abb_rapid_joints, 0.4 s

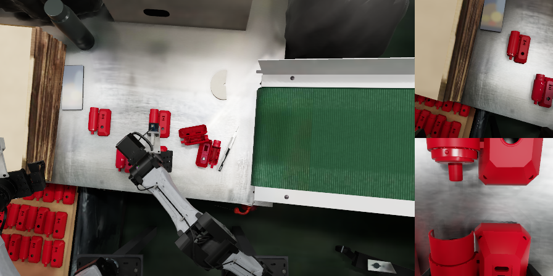R joints 44 130 100 -51 5 46, 352 89 24, 19 6 -98, -4 -100 -7, 70. L joints 29 85 98 -75 9 16, 308 368 294, 49 9 -87, 17 -98 -1, 94. Camera 286 -92 1083, 12 1 -99, 0 -100 -1
T_ROB_R: MoveAbsJ [44.4,129.8,100.5,-50.6,5.3,46.3], vmax, fine, tool0;
T_ROB_R: g_MoveTo 69.6;
T_ROB_L: MoveAbsJ [28.9,84.6,98.1,-74.7,9.2,16.2], vmax, fine, tool0;
T_ROB_L: g_MoveTo 94.1;

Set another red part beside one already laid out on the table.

T_ROB_R: MoveAbsJ [44.3,130.0,99.6,-50.1,5.1,46.2], vmax, fine, tool0;
T_ROB_R: g_MoveTo 58.5;
T_ROB_L: g_MoveTo 94.3;
